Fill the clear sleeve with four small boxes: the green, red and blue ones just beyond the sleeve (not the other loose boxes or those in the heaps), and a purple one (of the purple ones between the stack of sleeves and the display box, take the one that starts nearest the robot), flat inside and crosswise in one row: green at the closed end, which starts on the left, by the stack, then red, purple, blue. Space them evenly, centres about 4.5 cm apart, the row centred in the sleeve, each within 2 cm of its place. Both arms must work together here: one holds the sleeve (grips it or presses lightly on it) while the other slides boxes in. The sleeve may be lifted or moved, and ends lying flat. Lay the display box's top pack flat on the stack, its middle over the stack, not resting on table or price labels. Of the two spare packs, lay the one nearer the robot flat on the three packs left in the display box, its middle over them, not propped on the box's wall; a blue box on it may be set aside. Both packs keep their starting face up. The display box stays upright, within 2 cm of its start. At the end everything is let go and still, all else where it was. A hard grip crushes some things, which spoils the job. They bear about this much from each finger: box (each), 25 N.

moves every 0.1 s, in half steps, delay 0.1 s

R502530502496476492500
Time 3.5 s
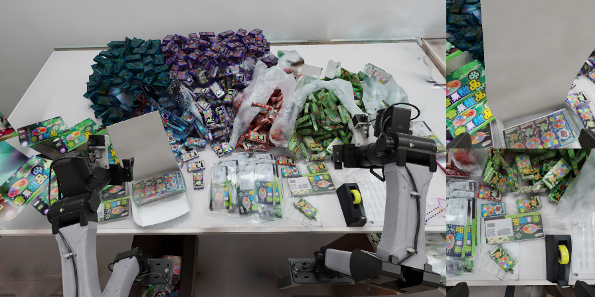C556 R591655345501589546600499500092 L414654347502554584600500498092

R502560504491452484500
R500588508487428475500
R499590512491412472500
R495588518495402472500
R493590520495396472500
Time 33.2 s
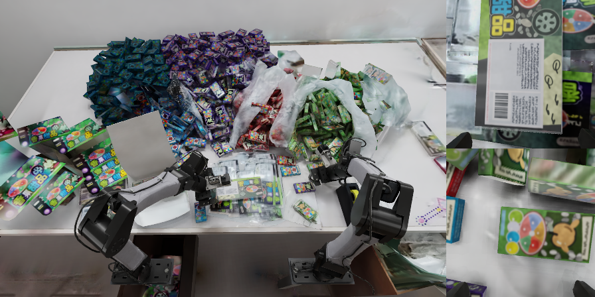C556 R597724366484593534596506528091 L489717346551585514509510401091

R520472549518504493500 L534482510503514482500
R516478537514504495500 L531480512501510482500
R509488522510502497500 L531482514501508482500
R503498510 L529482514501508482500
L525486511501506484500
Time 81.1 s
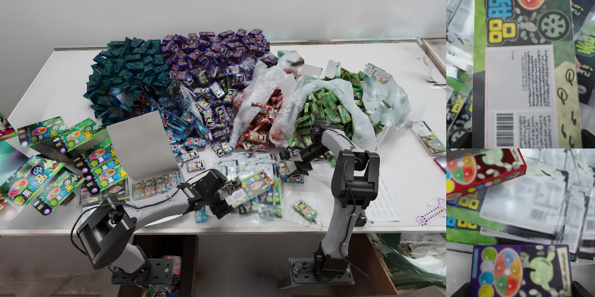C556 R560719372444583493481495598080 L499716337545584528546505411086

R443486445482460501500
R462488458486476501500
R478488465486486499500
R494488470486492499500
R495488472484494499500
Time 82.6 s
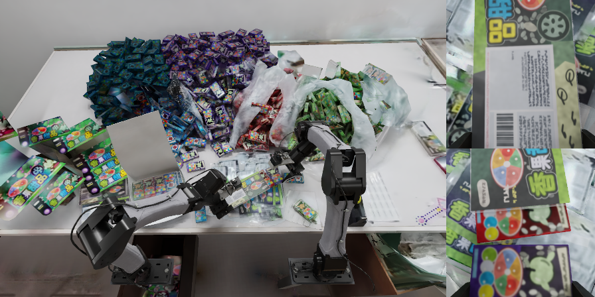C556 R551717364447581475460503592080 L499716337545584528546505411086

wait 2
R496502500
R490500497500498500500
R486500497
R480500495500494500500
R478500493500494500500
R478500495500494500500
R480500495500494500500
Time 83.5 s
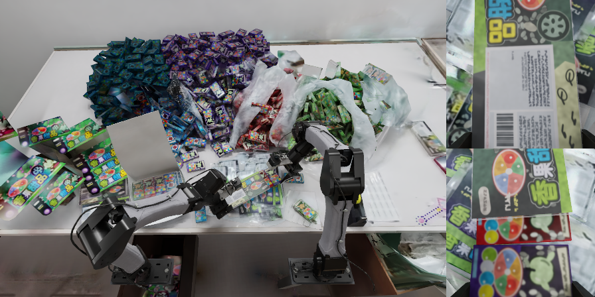C556 R548717363448581473457503590080 L499716337545585528546505411086

R480500495
R480500495500494500500
R480500493500494500500
R478500493500494500500
R480498493
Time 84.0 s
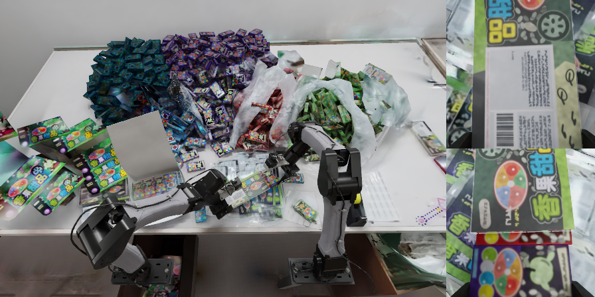C556 R545718362449581471454503589080 L499716337545585528546505411086

R480500493502494500500
R478500493502494500500
R478498493502494500500
R478500493500494500500 L502498502
R478500493500494500500 L504496504
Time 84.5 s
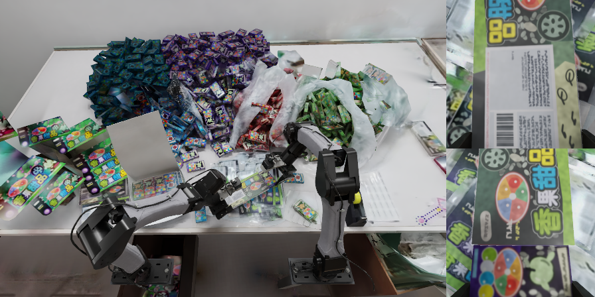C556 R543718361450581469451503587080 L498717337545585528546505411086

R480500493 L504496504
R480498493502494500500 L504496504
R478498493502494500500 L504496502
R478498493502494500500 L504496502
R484498495 L504496502
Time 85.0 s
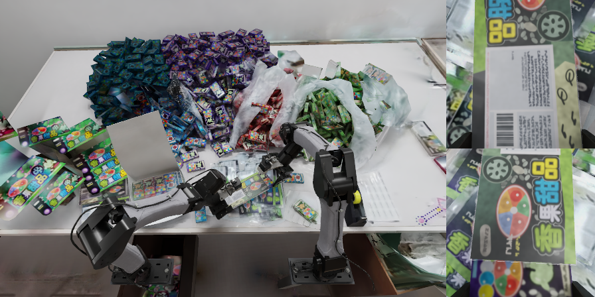C556 R540718360451581468448503586080 L498717337545585528546505411086

R488498497 L504496504
R492498500 L504496504
R494498500 L504496504
R494498500 L504496502
R494498500 L504496502
R494498500 L502498502
R496498500 L502496504
L502496504
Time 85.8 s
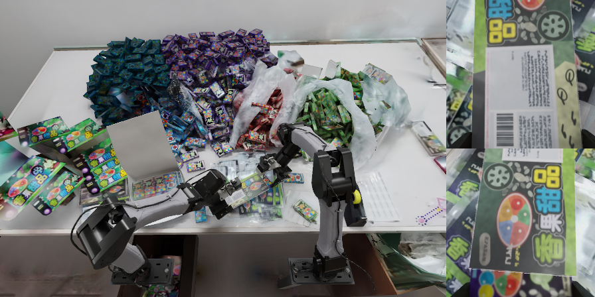C556 R538718359452581467447503585080 L498717337545585528546505411086

L504498502
L504498502
L504498502
L502498502
hold
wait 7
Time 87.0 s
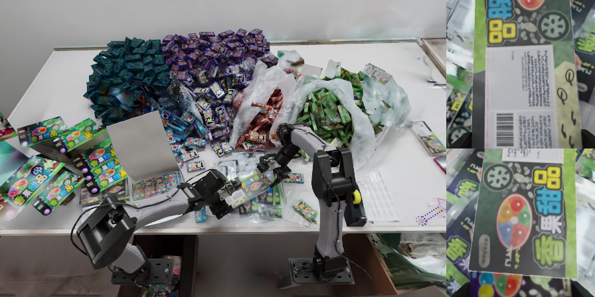C556 R538718359452581467447503585080 L498717337545585528546505411086

hold
hold
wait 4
R500500500498500500513
R500500500498500500512
R500500500498500500508
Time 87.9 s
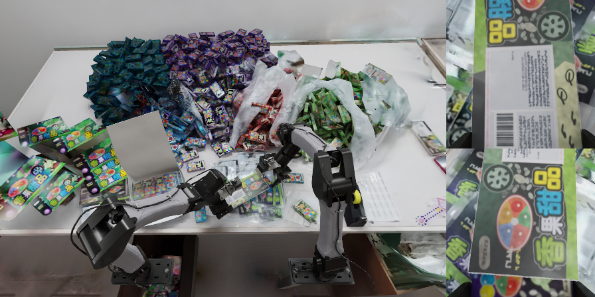C556 R538718359452582468447503585088 L499716337545585529546505412086

hold
hold
L494504494
R518500507498506500500 L492506492
R535500516498512500500 L492506494
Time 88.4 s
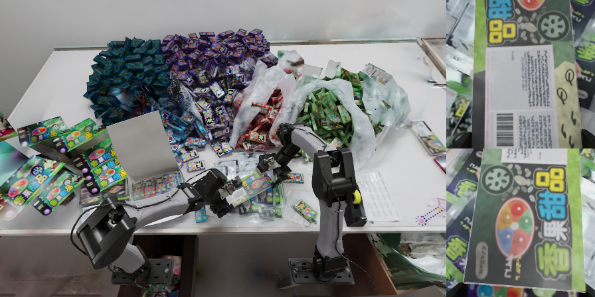C556 R538718359452582468447503585091 L500715338547583530546506412086

R549500521498516500500 L492506494
R559500525498520500500 L492506494
R563492523498526500500 L494506492
R563482521500532500500 L494506492
R555482513500552500500 L494506494
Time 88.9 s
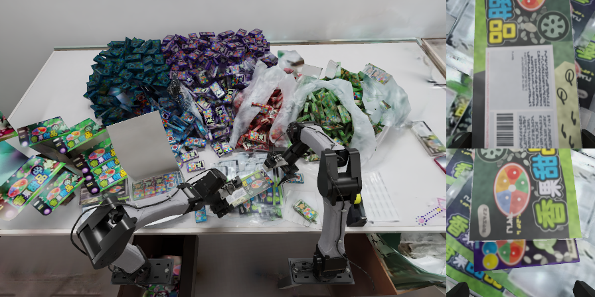C556 R547718363449582473456503590091 L499716338546584530546506412086

R546480506502570500500 L494504496
R532482506504582502500 L496502498
R523484519510586503500
R521490529512590503500
R522494533512592503500
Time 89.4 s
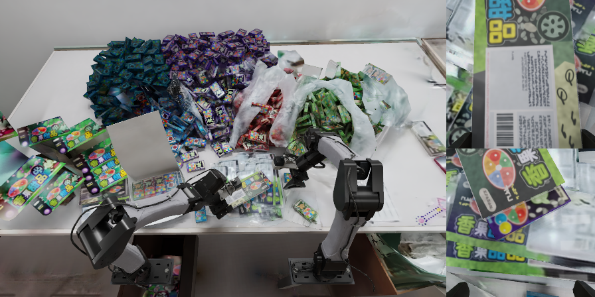C556 R555716359444583492497507600092 L498716337545585528546505412086

R522492537512596503500
R524490541514598501500
R532490542514604499500
R538490544514606497500
R542488546516608495500
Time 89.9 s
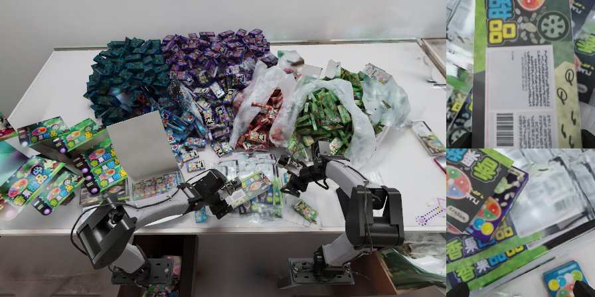C556 R558716355452584525557508582092 L498716337545585528546505411086

R542486546516608495500
R544484544518610495500
R548482542518612495500
R552484543518614493500
R558486541520614493500
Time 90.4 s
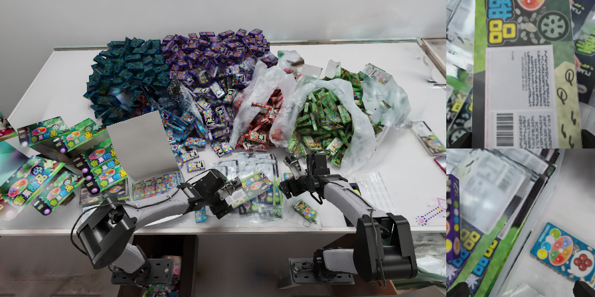C556 R562717355478586545593504536092 L499716337545585528546505411086

R564504549520596493500
R567518553522576495500
R555512553522550495500
R540506544518532495500
R528492539520520495500
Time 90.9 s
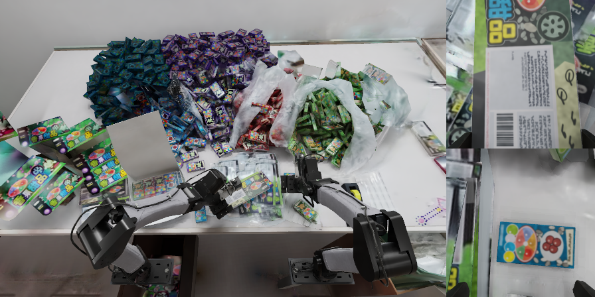C556 R567721357498586550600502500092 L499716337545585528546505411086

R524488537518516495500
R522490533516512495500
R522492531516510493500
R519492527514508495500
R513492523512506497500
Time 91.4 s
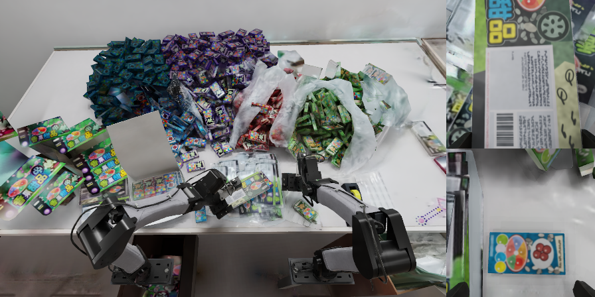C556 R569720359502584554600501495092 L499716337545585528546505411086

R505492516508504498500
R501494512506502500500
R500496506
hold
hold
